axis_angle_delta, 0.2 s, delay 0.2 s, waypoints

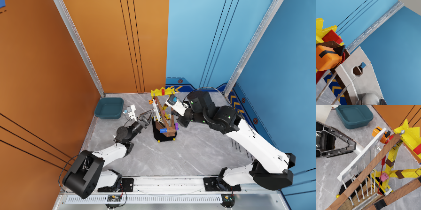R 247 -21 371, 56 58 -59, 81 -53 25, 0. L 303 90 308, 61 -70 37, -66 -20 72, 17. Camera -129 51 876, 64 1 -76, 0 -100 -1

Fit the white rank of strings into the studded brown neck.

right position: 0.0 0.0 -0.1; rotation: -0.20 0.26 -0.95 0.8
left position: 0.2 -0.2 -0.6; rotation: -0.16 -0.80 0.57 1.8; gripper: 0.0
